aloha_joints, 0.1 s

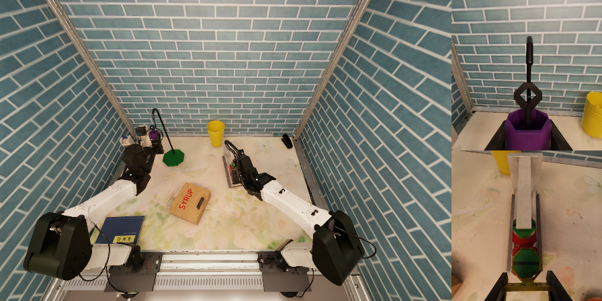R joints 33 81 55 -21 17 16, 350 -134 158, 71 12 -70, 17 -98 0, 43. L joints -10 82 48 34 -13 0, 457 263 296, 100 5 1, 5 -100 1, 40. Camera -58 -60 801, 64 -1 -77, -1 -100 1
[-0.171, 1.432, 0.840, 0.592, -0.224, -0.006, 0.42, 0.583, 1.410, 0.961, -0.365, 0.290, 0.281, 0.45]

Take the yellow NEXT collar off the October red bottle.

[-0.161, 1.483, 0.842, 0.639, -0.209, 0.004, 0.36, 0.585, 1.377, 1.052, -0.421, 0.300, 0.273, 0.40]
